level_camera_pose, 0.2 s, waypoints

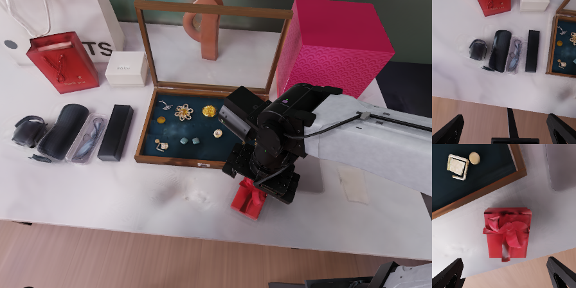R 97 467 178, -2 100 1, 88 2 -47, 95. L -372 255 202, -4 89 45, 100 1 7, 95. Camera 553, 2 86 51, 100 -3 0
R524617294498600501588502453095 L407564300496589545600501507095

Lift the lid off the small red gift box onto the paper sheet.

R525617293500600499588500453095
